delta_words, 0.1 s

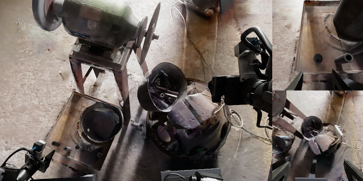R 256 499 193, -4 86 51, 100 1 7, 92. L -388 1015 52, 32 66 68, 91 -2 -41, 48. Camera 1099, 2 94 33, 100 -2 0

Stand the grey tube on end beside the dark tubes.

R right 0 tipaway 0 L left 5 up 26 near 8 tipnear 3 tipleft 2
